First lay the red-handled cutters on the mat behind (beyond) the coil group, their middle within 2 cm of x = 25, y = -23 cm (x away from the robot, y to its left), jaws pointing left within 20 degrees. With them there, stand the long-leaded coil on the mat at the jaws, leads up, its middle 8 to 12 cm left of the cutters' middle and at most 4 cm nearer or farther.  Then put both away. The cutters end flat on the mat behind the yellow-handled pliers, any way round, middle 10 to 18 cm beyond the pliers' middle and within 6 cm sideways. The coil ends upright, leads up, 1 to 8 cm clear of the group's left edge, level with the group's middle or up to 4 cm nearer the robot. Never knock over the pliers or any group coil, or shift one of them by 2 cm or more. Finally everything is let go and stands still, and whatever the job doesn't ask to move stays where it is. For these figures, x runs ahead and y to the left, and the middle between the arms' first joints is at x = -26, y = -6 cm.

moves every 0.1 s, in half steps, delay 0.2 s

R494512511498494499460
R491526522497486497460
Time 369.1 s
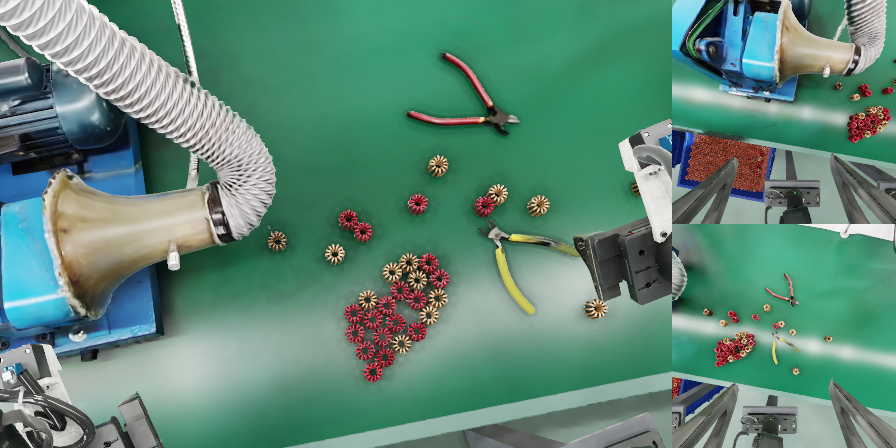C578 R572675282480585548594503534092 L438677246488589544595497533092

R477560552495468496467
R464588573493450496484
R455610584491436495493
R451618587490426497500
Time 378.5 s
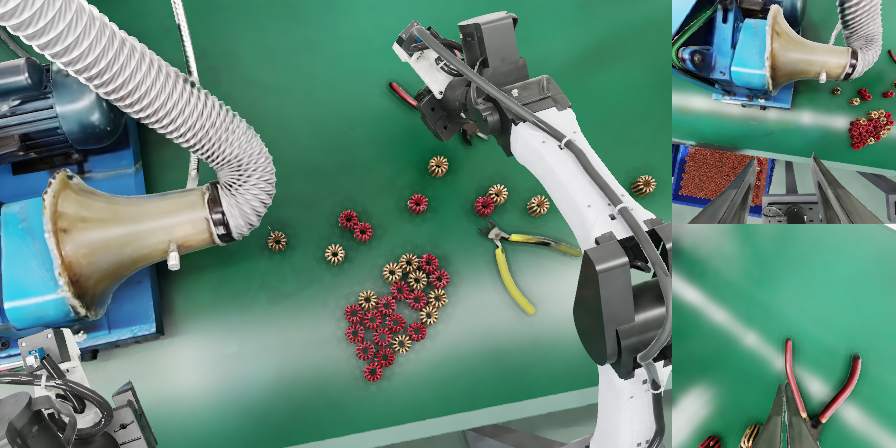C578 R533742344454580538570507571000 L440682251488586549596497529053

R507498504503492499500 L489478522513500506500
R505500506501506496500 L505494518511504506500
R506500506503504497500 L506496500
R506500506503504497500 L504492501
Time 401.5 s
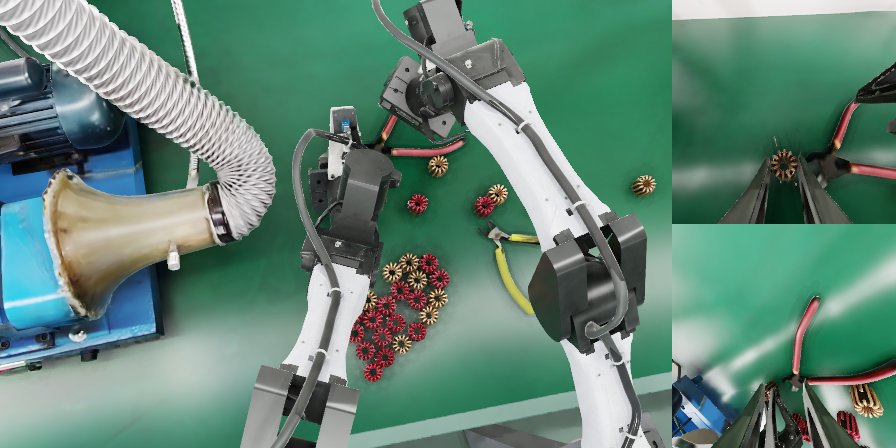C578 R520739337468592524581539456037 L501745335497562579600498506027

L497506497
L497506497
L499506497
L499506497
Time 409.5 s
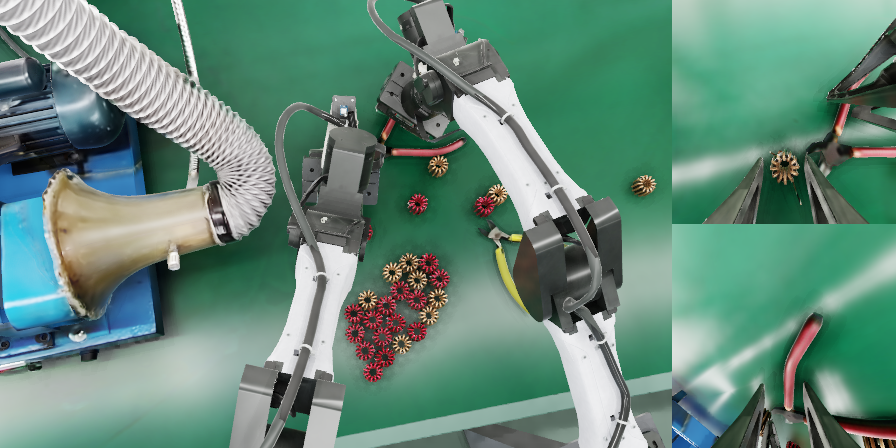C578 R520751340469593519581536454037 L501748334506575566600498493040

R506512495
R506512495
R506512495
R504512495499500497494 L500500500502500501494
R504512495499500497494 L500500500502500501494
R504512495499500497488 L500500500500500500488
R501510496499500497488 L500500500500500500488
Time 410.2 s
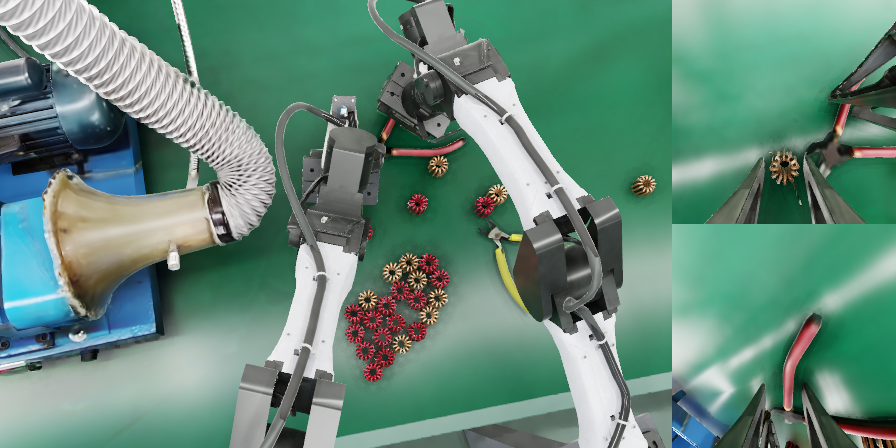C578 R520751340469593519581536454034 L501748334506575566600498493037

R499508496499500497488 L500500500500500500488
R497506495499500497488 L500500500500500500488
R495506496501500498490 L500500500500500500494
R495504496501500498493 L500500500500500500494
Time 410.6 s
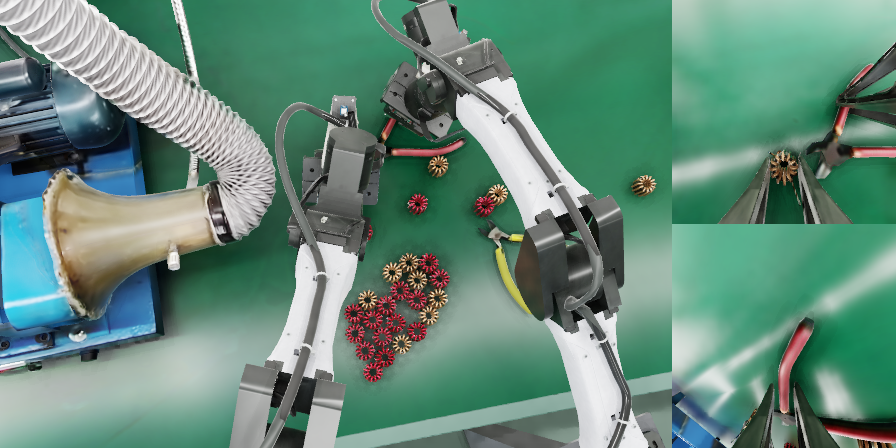C578 R521752340470593519581536453018 L501748334506575566600498493027

R495504494499500497494 L500500500500500500494
R495504494499500497495 L500500500500500500504
R495504494501500498495
R495504494501500498504
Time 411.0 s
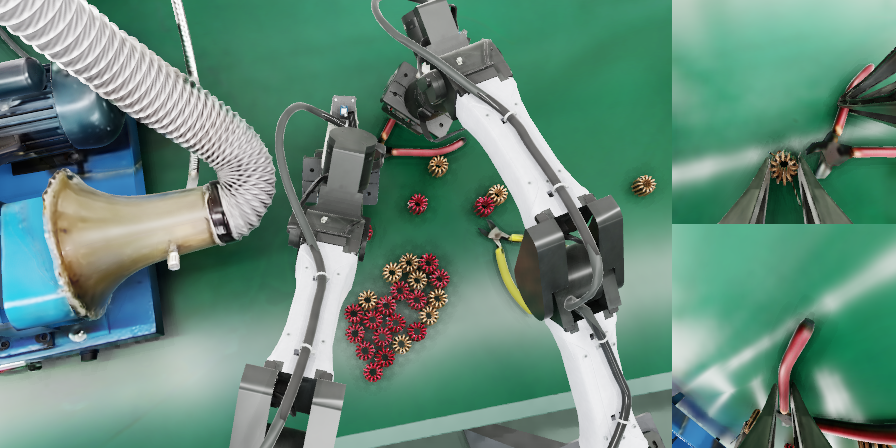C578 R521752340470593519581536453012 L501748334506575566600498493026

R497504495
R497494495 L501486498500496500500
R497486495 L501472496500494500500
R495458496 L504434495500486500500
R494432498 L508398494502480501500
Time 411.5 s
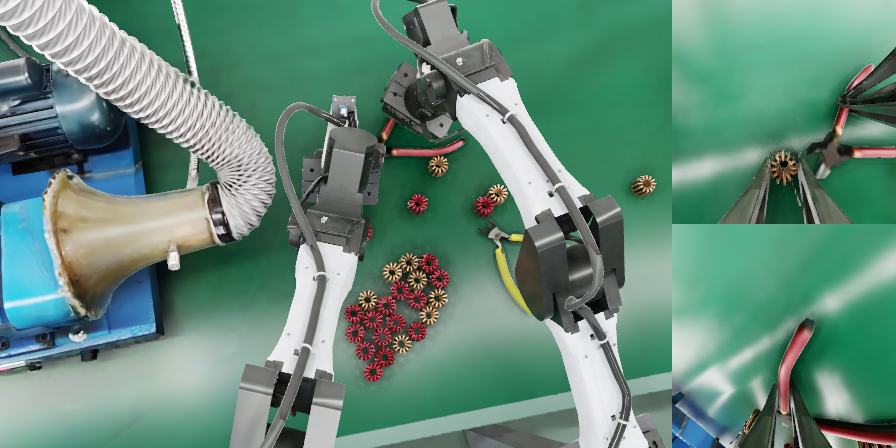C578 R521752340469593519581536454012 L501748334506575565600498493026

R498410506504504501500 L506364495508474501500
R498388518513506506500 L512332502516474501500
R520392523518518510500 L511336493523482499500
R546404521520532510500 L504358480523488499500
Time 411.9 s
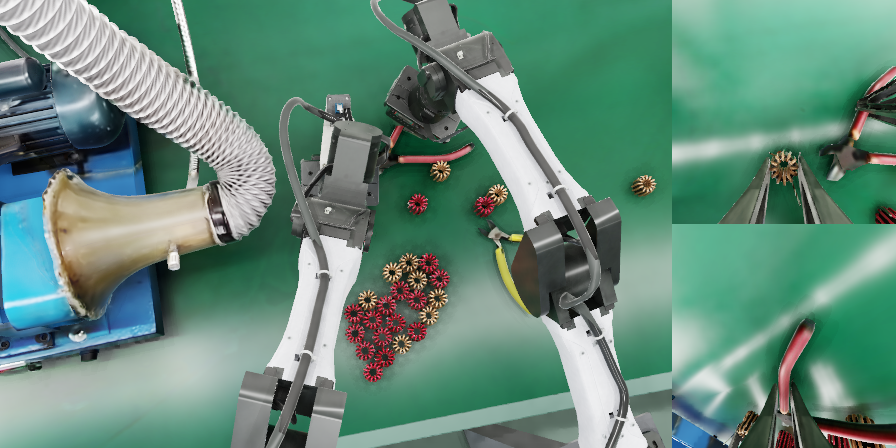C578 R524749336474596512583528451012 L500745331500582558600499502026

R580408513518544510500 L488402444516498501500
R598392514520552509500 L480446412508506502500
R600388517522556509500 L477474388503514503500
R598396516522556509500 L477474380501522503500
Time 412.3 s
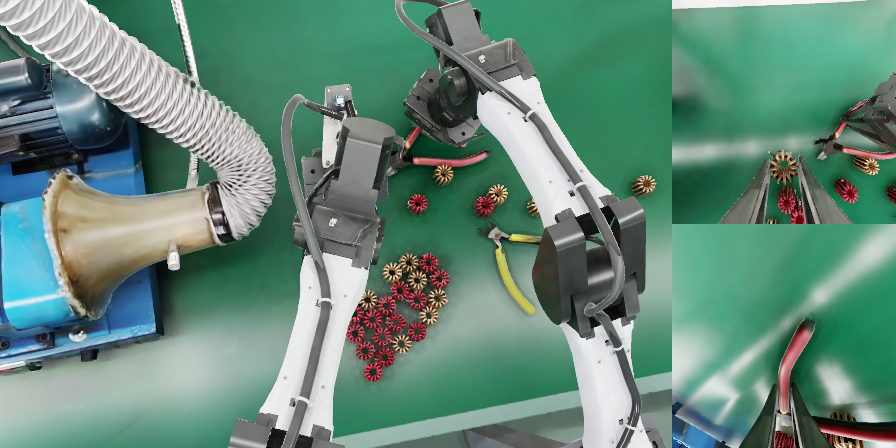C578 R530750335476596514577528443012 L500728328498576565600496507026

R594406513522556509500 L483474362503526503500
R595410511520556509500 L481476355506528502500
R580412513521548507500 L480488343506528502500
R564412518523542505500 L484498340504530501500
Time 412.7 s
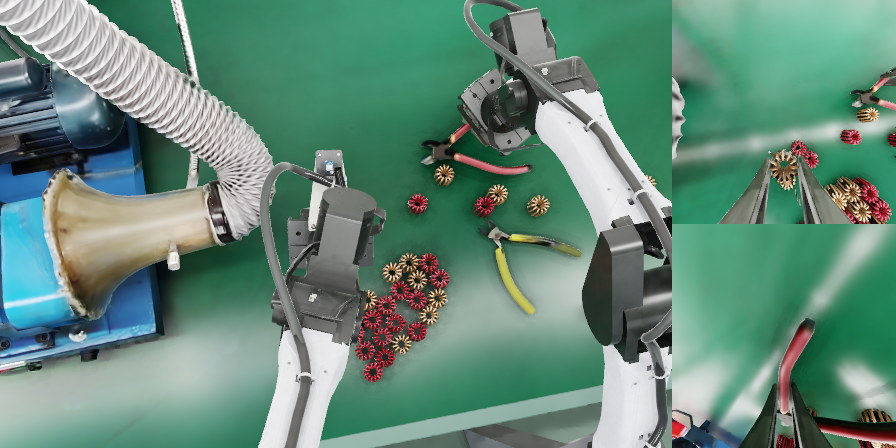C578 R548747335482595524556530423012 L496728306503577564600497498026

R536426520522528505500 L487508343504528501500
R515442519518516504500 L490510352504528501500
R504460522514510502500 L493514370504524501500
R499474523514506502500 L494514385506522502500
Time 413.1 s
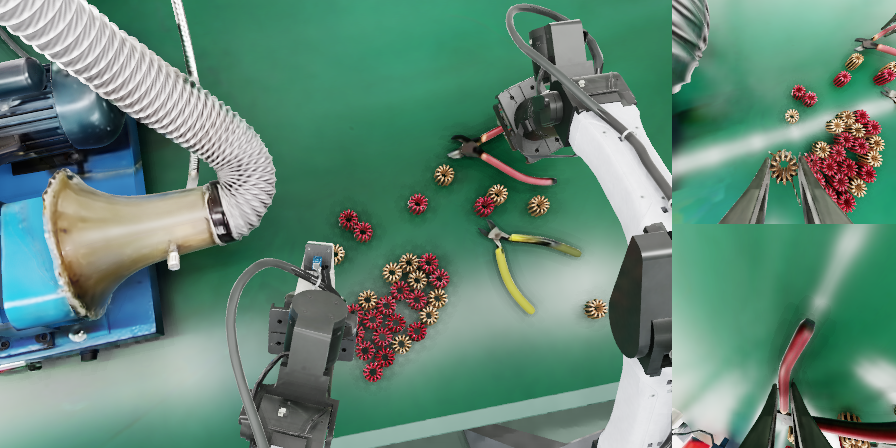C578 R558747334487595528542530415012 L493729283510576564599497488026

R500488521512506502500 L497530424504516501500
R498502514508504502500 L500546454504512501500
R498500514506504502500 L501568477500510500500
R497492516508504502500 L500588481497506503500
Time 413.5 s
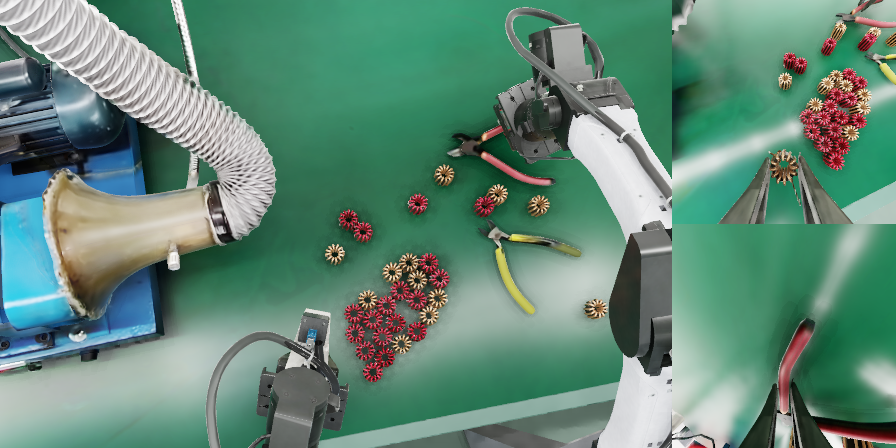C578 R558749335488595530541532414012 L492731264516575564598497478026

R497486516508504502500 L500588481492506504500
R497486516508504502500 L499578477492504504500
R498486514508504502500 L498550479495504503500
R497486516508504502500 L498536479495504503500
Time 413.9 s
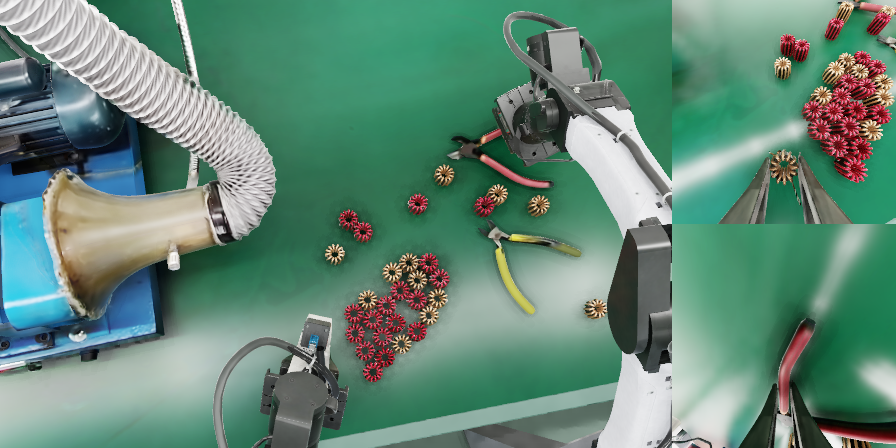C578 R558752335489595529541531414012 L493742264518573566597497476026

R498486514508504502500 L500522481
R497486516508504502500 L501514484
R497486516508504502500 L501510484
R497486516508504502500 L501510484
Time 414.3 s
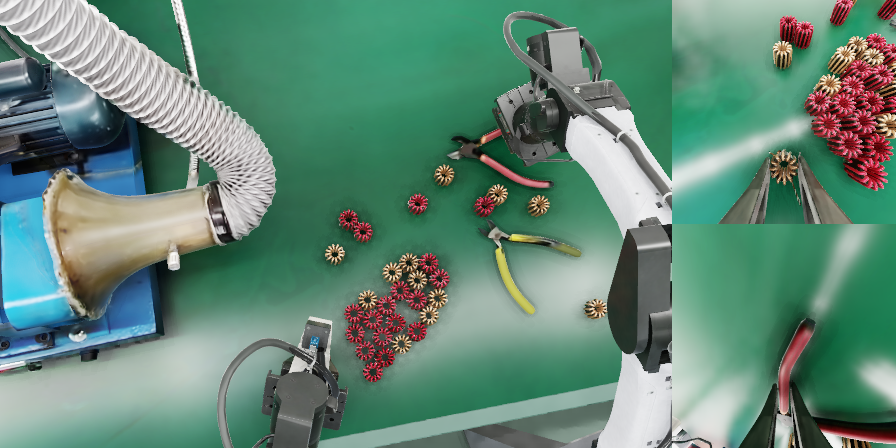C578 R558752335489595529541531414012 L493747263518574565597497476026

R497486516508504502500 L501510484
R497486516508504502500 L501510484
R497486516508504502500 L500506487
R497486516508504502500 L502502494
R497486516508504502500 L502502494
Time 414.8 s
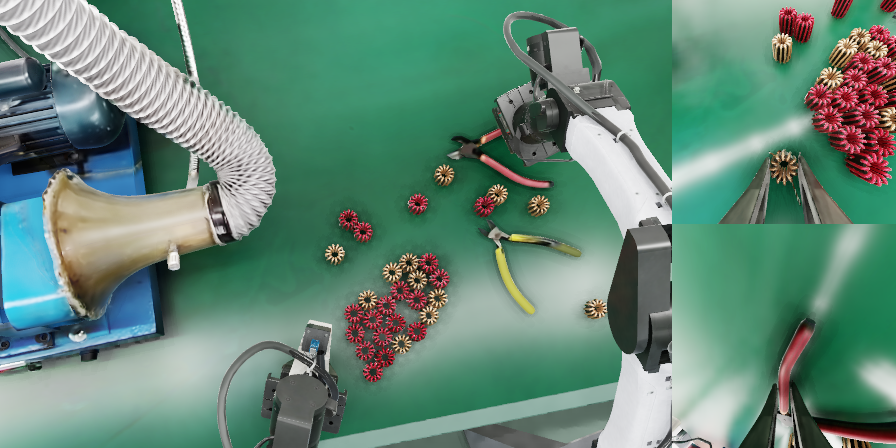C578 R558752335489595529541531414012 L492748262518575564597498476026

R497486516508504502500 L502502494
R497486516508504502500 L500502494
R497486516508504502500 L499502496
R497486516508504502500
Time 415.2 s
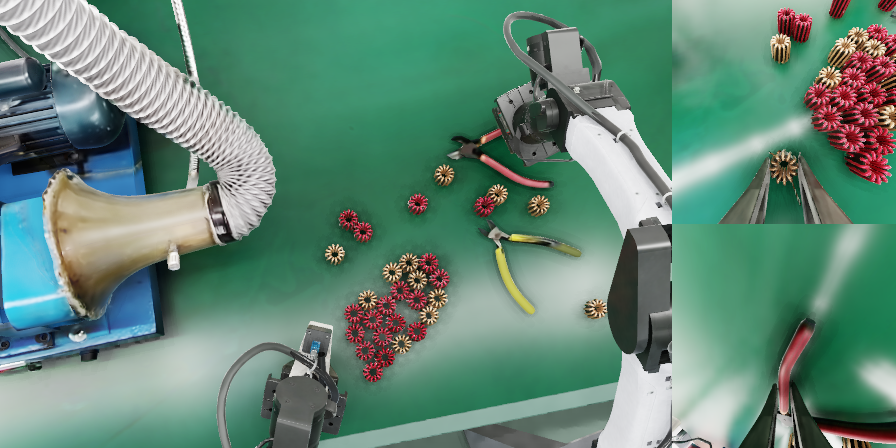C578 R558752335489595529541531414012 L492748262518574564597498475026

R497486516508504502500
R497486516508504502500
R498486514508504502527 L501500498500500500521
R497486516508504502527 L501500498500500500521
R499488508504504501515 L500498500500500500512
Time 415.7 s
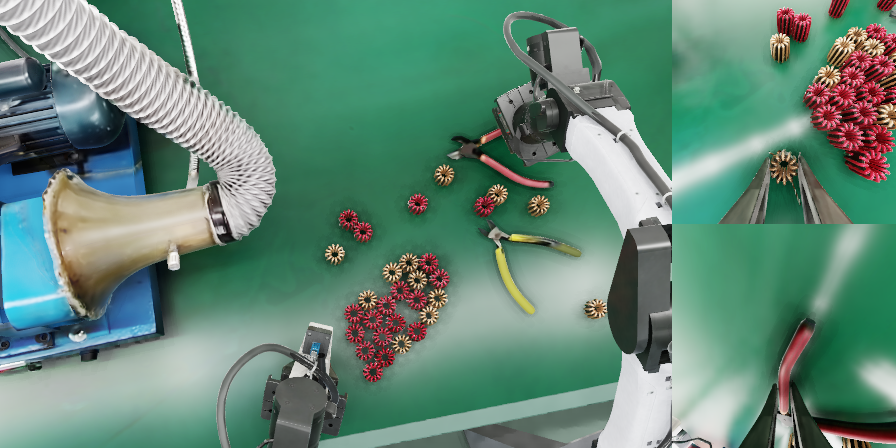C578 R558752335488595530541532414017 L492748261519575564597498475030

R503492499 L500494506
R503492499 L500494506
R503492499 L500494506
R503480499503504499500 L501482504
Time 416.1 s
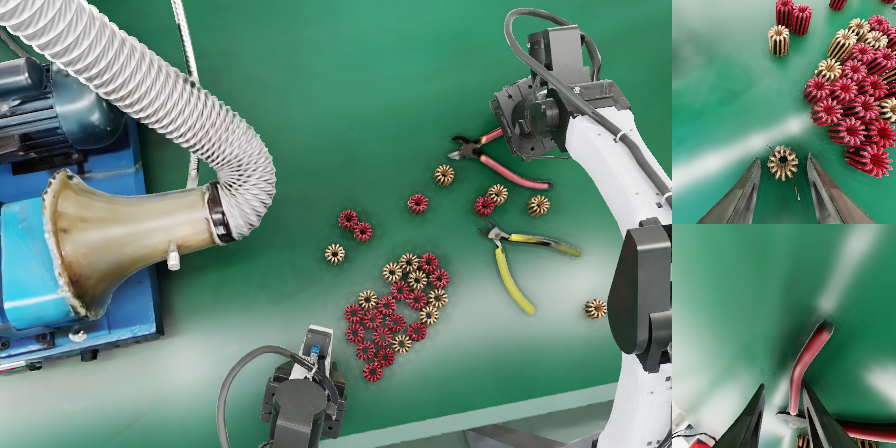C578 R558751337487594533540535416037 L492749261519575563597498474046

R502468501504504499500 L500474500
R500436500512504502500 L497444495
R498404499518504502500 L496420492
R492372499526502504500 L497392501511498497500
R484340510534500505500 L501378509514500496500
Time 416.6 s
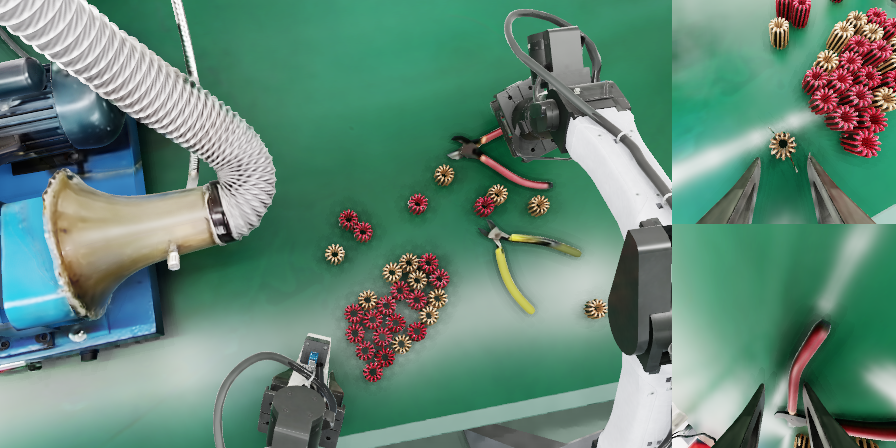C578 R558751336488594532540534415037 L491747256518578560597497474046

R481342515536500507500 L501400511511500497500
R483364514530500505500 L503424511511500497500
R486406506520500504500 L502454513509500499500
R486428504515500505500 L502472513
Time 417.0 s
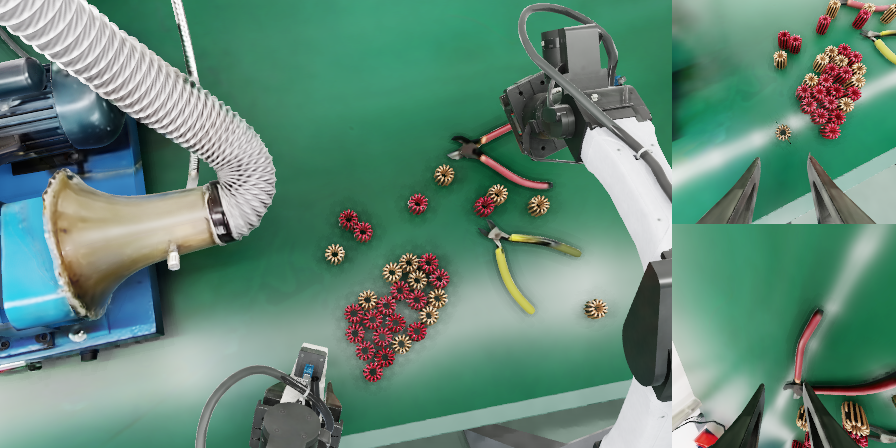C578 R558739336487591540540542418037 L491732254519576562597497474046

R486432506515500505500 L502478515
R486432506515500505500 L502480515
R486432506515500505500 L502480515
R486432506515500505500 L502480513
R486436506513500504500 L501484511
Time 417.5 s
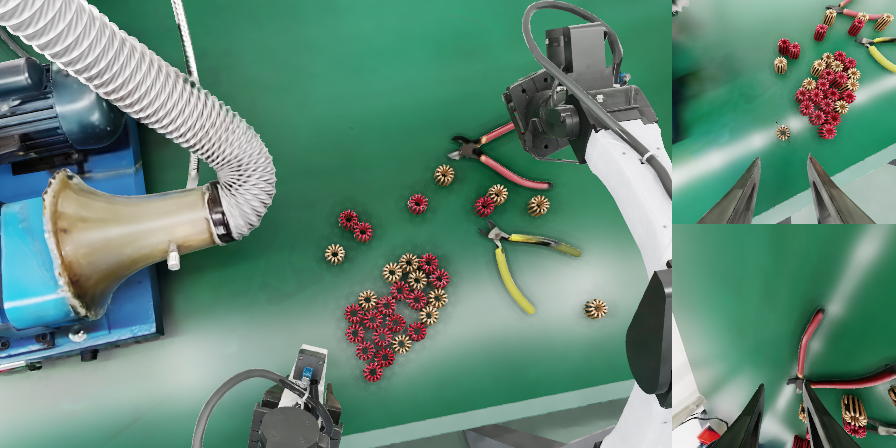C578 R558737336487590541540543419037 L491729254519575563597497474046

R488452505511500504500 L500492506
R494474505506500502500 L499498504
R497490503
R499496504
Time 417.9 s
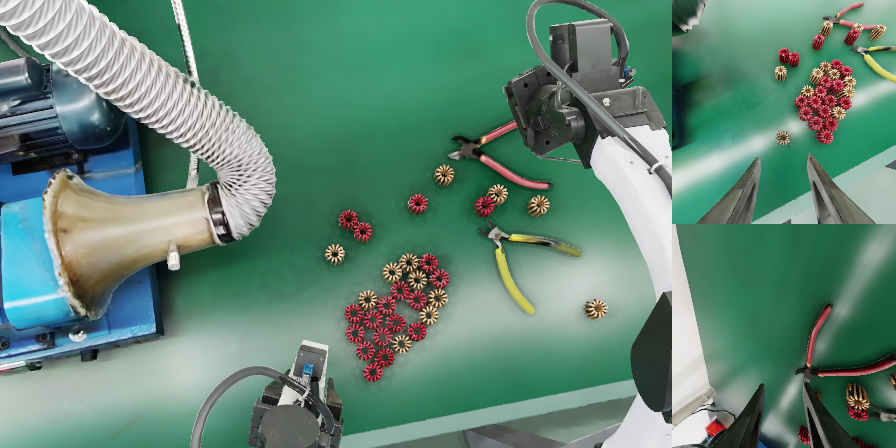C578 R557730336486588546539548421037 L491727255519574565597498474046

R499496504
R499496504
R499496504
R499496504
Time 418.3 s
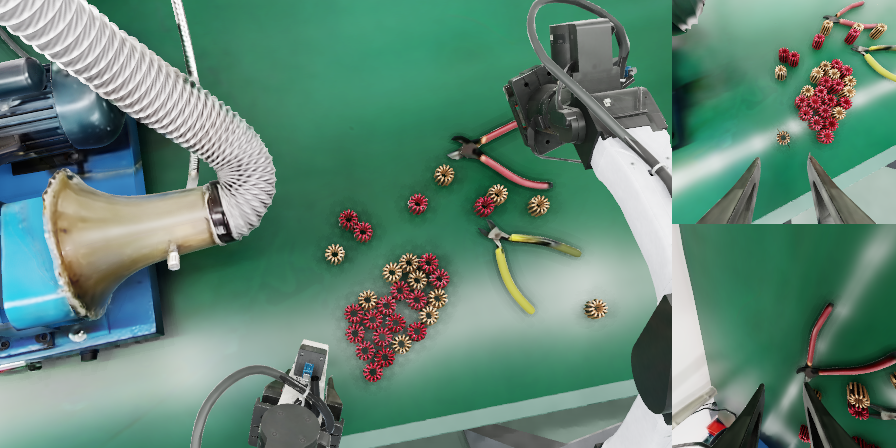C578 R557729336486587547539548422037 L491727255519574564597498474046

R499496504
R499496504
hold
hold
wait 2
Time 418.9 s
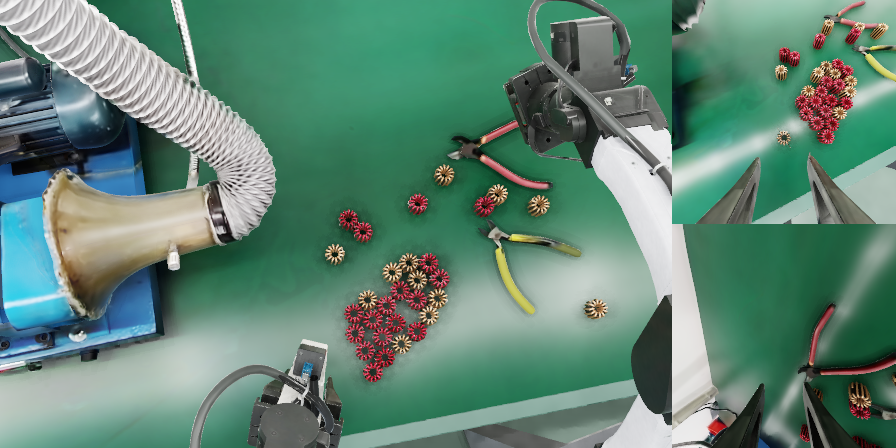C578 R557728336486587547539549422037 L491727255519574564597498474046

hold
hold
hold
hold
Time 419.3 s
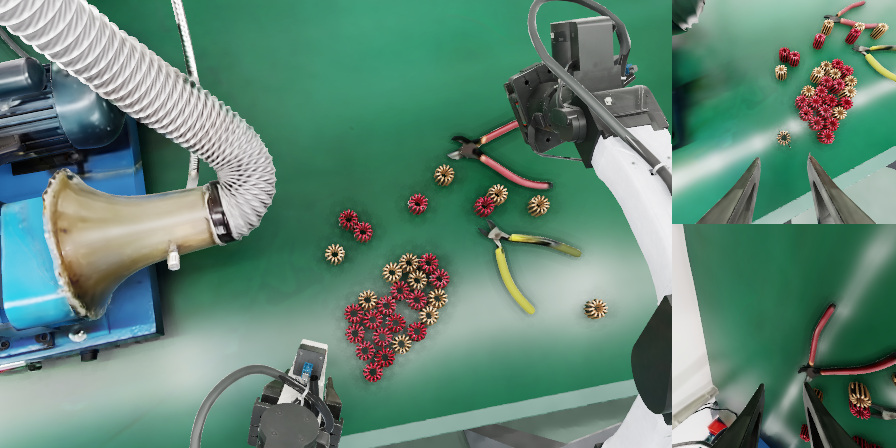C578 R557728336486587547539549422037 L491727255519574564597498474046

hold
hold
hold
hold
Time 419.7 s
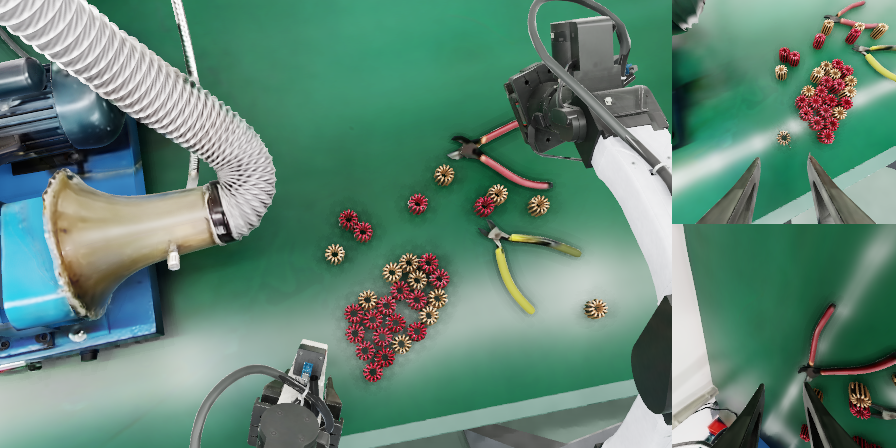C578 R557728336486587547539549422037 L491727255519574564597498474046

hold
hold
hold
hold
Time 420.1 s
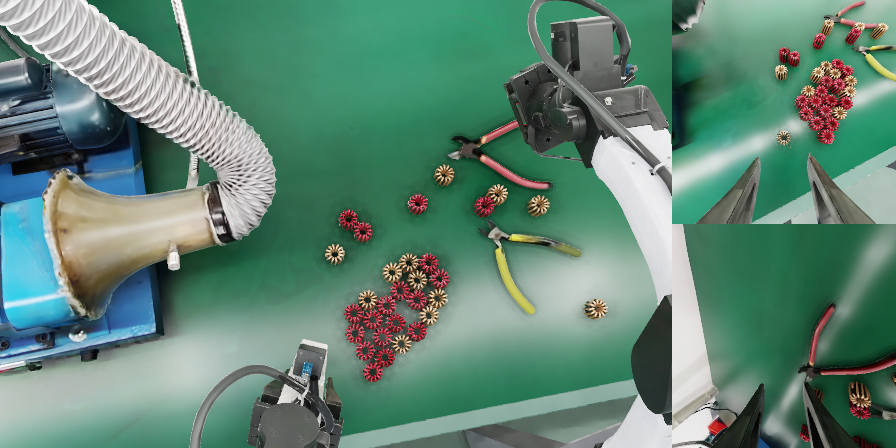C578 R557728336486587547539549422037 L491727255519574564597498474046

done
